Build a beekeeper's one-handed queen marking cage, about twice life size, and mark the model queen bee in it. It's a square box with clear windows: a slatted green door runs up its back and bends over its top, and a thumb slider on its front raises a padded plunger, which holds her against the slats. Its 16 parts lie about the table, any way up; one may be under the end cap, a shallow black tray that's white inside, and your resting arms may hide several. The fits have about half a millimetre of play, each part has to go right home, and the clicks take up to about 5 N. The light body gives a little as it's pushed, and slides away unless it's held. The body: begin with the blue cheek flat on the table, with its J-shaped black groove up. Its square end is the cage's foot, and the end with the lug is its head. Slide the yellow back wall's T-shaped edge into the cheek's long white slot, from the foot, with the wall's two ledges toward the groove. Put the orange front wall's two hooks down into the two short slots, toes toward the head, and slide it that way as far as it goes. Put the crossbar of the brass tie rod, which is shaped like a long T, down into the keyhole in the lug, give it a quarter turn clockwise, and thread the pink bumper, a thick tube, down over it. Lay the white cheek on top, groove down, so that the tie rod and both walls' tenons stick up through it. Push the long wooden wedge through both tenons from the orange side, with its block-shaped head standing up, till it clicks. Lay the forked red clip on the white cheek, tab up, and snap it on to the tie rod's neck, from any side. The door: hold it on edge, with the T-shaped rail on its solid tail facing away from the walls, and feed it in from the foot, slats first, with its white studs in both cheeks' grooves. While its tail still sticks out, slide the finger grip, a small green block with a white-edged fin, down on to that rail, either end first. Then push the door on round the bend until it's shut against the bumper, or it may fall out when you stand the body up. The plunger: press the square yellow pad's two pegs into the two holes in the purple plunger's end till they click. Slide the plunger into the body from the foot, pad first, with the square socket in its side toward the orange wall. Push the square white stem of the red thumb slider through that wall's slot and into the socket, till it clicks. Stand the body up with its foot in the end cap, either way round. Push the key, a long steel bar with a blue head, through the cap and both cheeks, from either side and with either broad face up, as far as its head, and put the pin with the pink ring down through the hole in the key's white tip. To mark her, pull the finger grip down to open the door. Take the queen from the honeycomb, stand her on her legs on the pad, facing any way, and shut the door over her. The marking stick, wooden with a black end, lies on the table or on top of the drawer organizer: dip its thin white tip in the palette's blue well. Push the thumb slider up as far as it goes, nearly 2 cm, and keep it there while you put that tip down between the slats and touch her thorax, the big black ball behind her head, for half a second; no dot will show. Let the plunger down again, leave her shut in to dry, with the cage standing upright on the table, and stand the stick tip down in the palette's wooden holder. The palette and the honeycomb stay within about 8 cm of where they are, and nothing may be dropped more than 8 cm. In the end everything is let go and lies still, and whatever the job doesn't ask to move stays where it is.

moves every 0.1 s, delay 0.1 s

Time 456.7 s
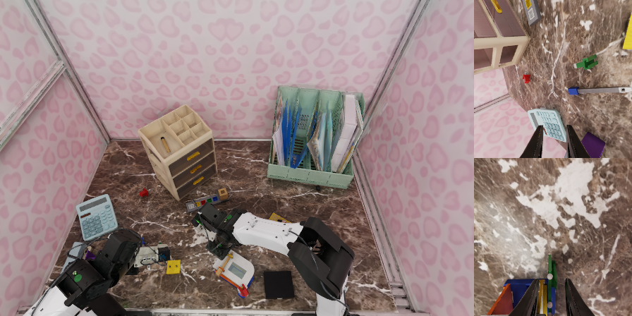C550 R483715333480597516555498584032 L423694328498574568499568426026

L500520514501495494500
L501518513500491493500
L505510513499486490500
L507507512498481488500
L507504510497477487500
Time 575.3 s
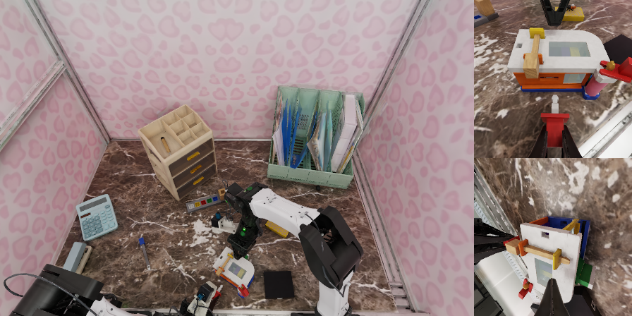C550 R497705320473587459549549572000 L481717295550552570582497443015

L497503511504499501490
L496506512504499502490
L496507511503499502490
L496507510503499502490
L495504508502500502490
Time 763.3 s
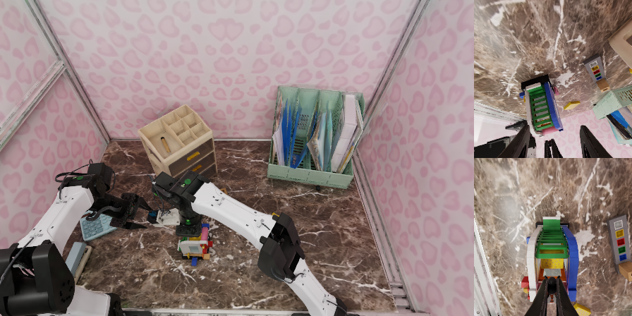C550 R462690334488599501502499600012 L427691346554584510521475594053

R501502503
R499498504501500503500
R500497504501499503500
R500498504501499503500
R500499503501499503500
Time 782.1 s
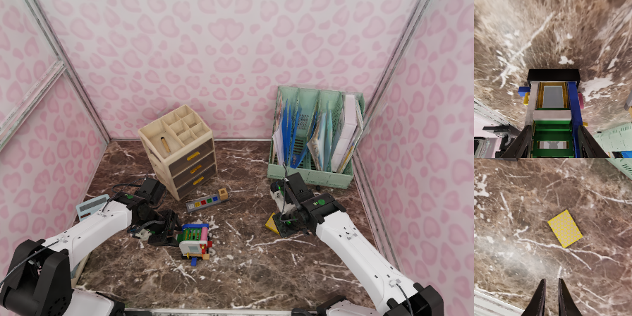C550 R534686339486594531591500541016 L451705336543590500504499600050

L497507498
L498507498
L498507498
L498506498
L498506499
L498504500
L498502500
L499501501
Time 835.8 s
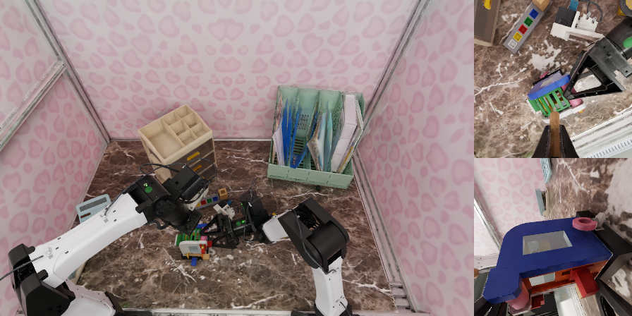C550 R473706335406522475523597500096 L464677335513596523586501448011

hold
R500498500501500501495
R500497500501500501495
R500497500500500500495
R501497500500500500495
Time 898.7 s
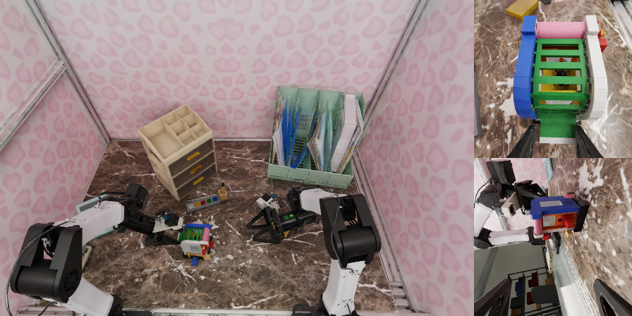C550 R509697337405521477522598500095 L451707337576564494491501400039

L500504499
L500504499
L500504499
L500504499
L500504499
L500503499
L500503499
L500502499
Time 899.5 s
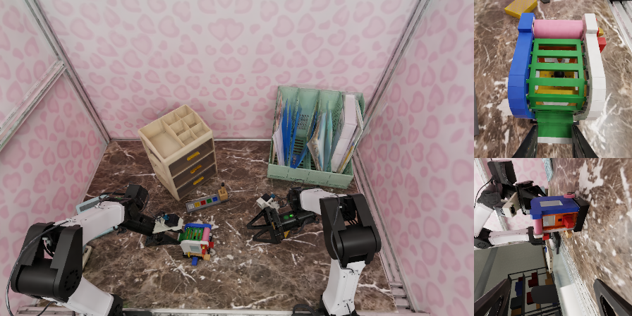C550 R509697337405521477522598500095 L451707337576564494491500400035

hold
hold
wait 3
L499500499500500500506
L499500499500500500506
hold
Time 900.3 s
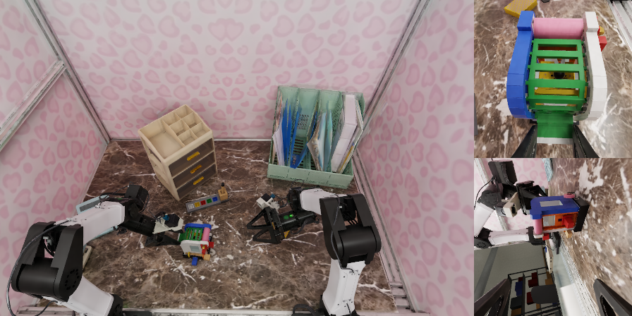C550 R509697337405521477522598500095 L451708337576564493491500400038

hold
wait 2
L500499500500500500505
L500499500500500500506
hold
hold
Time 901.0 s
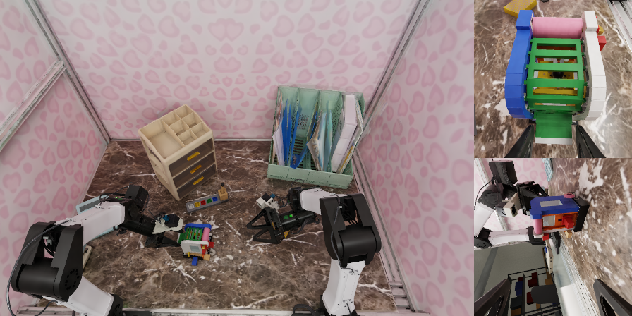C550 R509697337405521477522598500095 L451708337576564493491500400045

hold
hold
L500500500500500500506
L500500500500500500506
hold
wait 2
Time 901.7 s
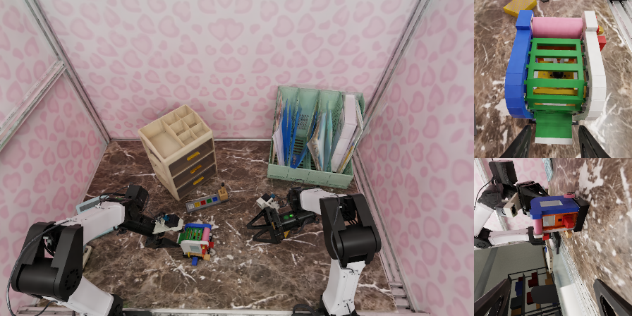C550 R509697337405521477522598500095 L451708337576564493491500400051

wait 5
L500502500500500500490
L500506500500500500490
L500506500500500500494
L500505500
L500504501
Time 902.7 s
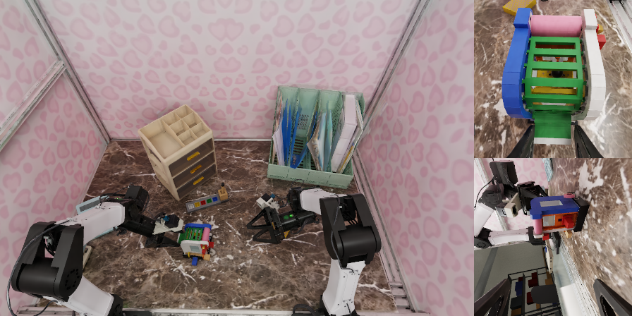C550 R509697337405521477522598500095 L451708336576564493491499400042

L500504502
L500503502
L500503501
L500503501
L500502501
hold
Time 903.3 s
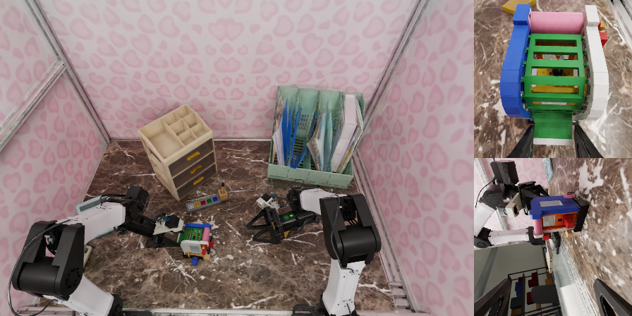C550 R509697337405521477522598500095 L451709337576564493491500400042

hold
L500500500500500500495
L500500500500500500495
L500500500500500500495
L500500500500500500495
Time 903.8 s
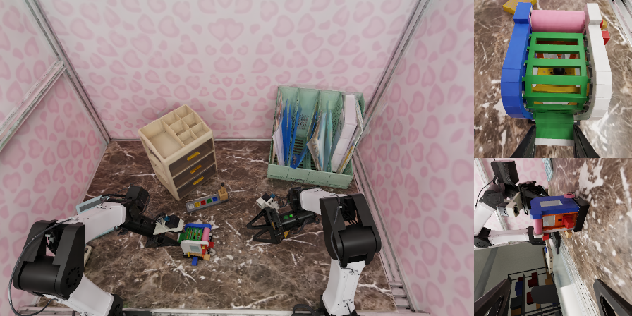C550 R509697337405521477522598500095 L451709337576564493491500400037

L500500500500500500495
L500500499500500500495
hold
hold
L500500500500500500508
hold
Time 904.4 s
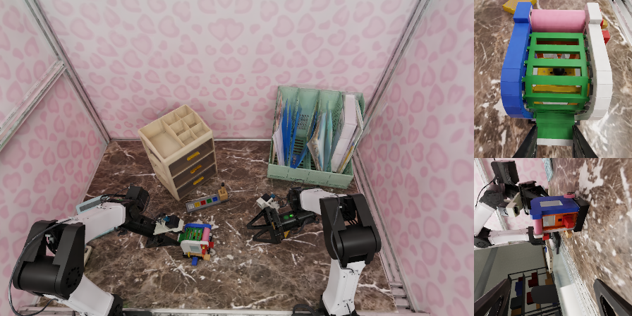C550 R509697337405521477522598500095 L451709337576564493491500400035

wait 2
L500498500
L500497500
L500495500
L500494500
L500494500
L500494500
L500494500
L500494500
L500494501
L500494502
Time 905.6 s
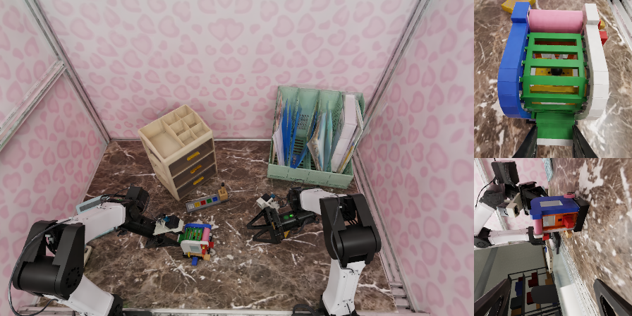C550 R509697337405521477522598500095 L451709336576564493491499400035

L500496503
L500497503
L500499502
hold
hold
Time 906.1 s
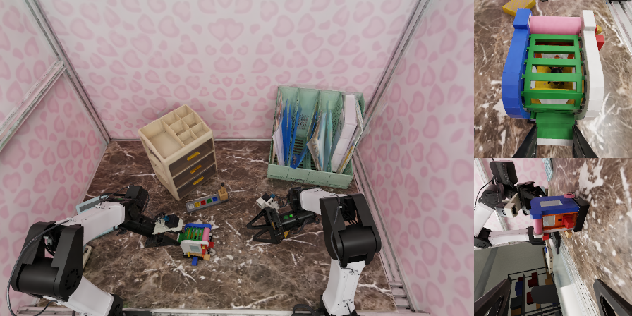C550 R509697337405521477522598500095 L451708336576564493491499400035

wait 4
L500500501501500500518
L500500501501500500518
L500500501500500500510
hold
hold
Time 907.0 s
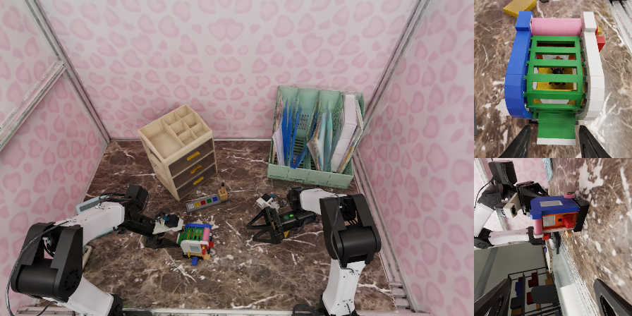C550 R509697337405521477522598500095 L451708337576564493491500400052

hold
hold
hold
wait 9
L497497500500500500528
L494495500500500500528
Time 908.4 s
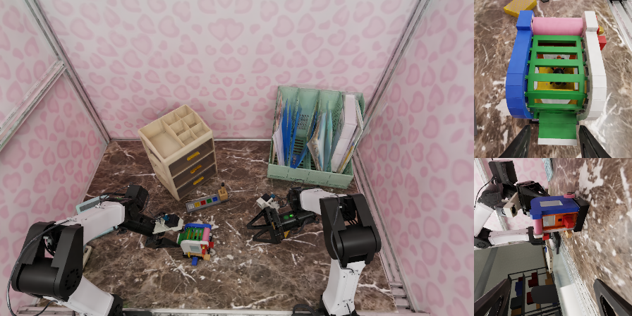C550 R509697337405521477522598500095 L451708337576564493491500400058

L486488500500500500515
L481482499
L479473497499501500511
L480467494499502500511
L482460491498502500506
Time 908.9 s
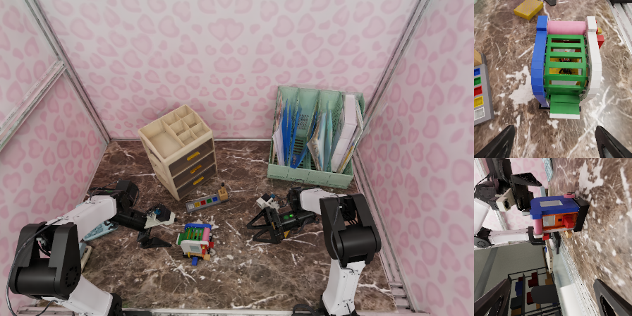C550 R509697337405521477522598500095 L445702340577564496493501400087

L483456488498502500500
L490467487498502500500
L496482485497503501500
L500494485496503501500
L500497489497502501500
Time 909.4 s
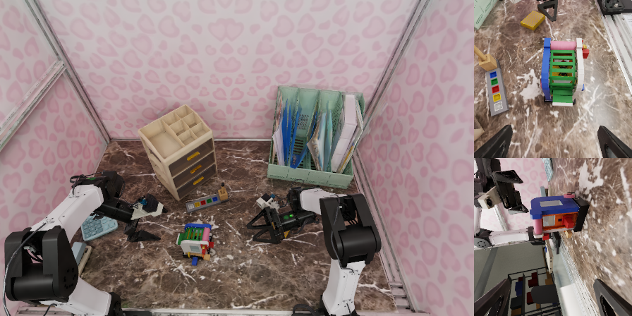C550 R509697337405521477522598500095 L440690340577563495493501400089

L499498493
L499498494
L499499496
L499499497
hold
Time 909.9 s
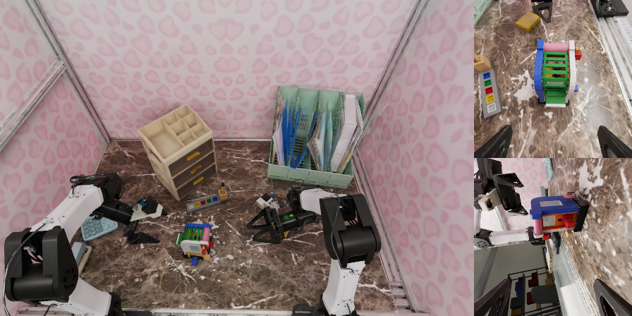C550 R509697337405521477522598500095 L440690338577563492491499400089

hold
hold
hold
hold
hold
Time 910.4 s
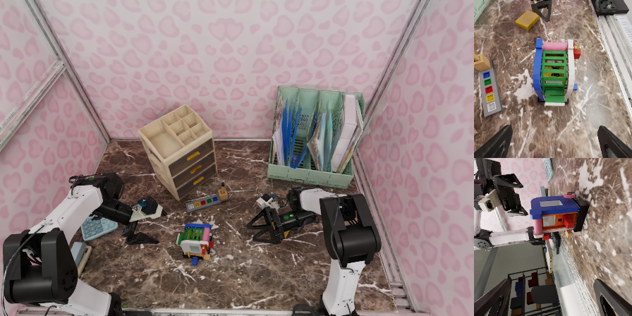C550 R509697337405521477522598500095 L440689337576564493491499400089

hold
hold
hold
hold
hold
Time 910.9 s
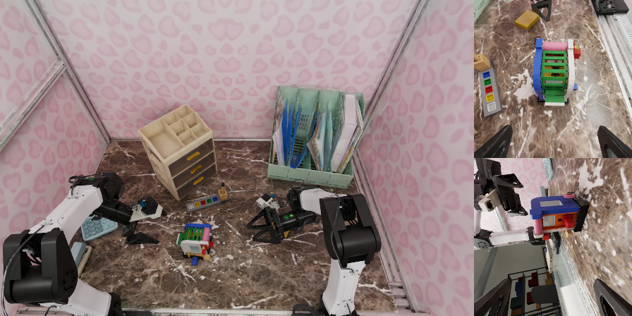C550 R509697337405521477522598500095 L439689337576564493491499400089

hold
hold
hold
hold
hold
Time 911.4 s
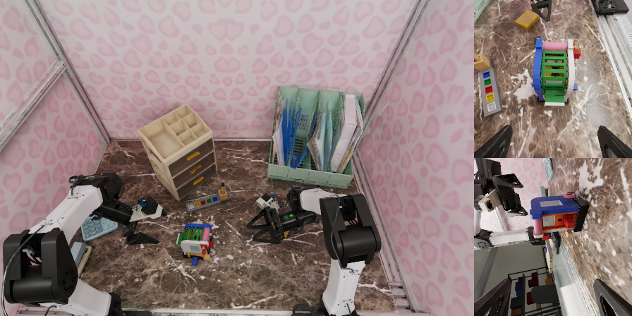C550 R509697337405521477522598500095 L439689337576564493491499400089

done
